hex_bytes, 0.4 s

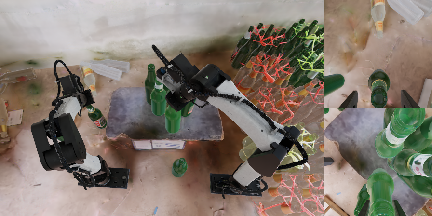R 43 624 351, -28 92 28, 70 0 71, 28. L -375 809 463, -19 82 53, 94 -1 35, 56. Camera 871, 0 89 45, 100 0 0

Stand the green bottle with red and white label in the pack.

7F88008097FC7F180CFFF7FC80580180080080066A
